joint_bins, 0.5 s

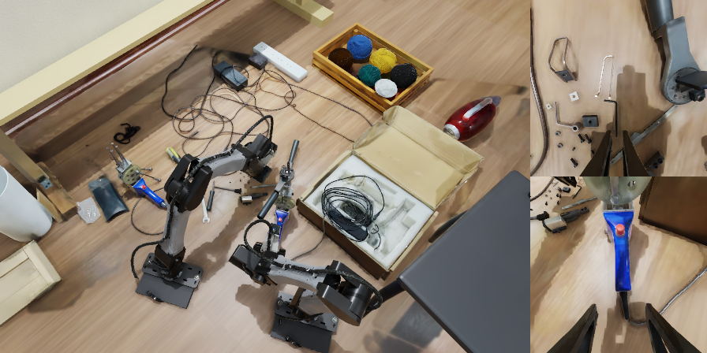R joints 77 66 27 -36 42 71, 153 -70 68, 70 3 -71, 2 -100 -3, 54. L joints -23 119 83 -33 -1 -2, 430 53 35, 33 -12 -94, -36 -93 -1, 14. Camera -264 -190 1260, 48 16 -86, 29 -96 -1

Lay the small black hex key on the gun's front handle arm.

128 128 128 128 128 128 150 128 135 126 137 128 128 37
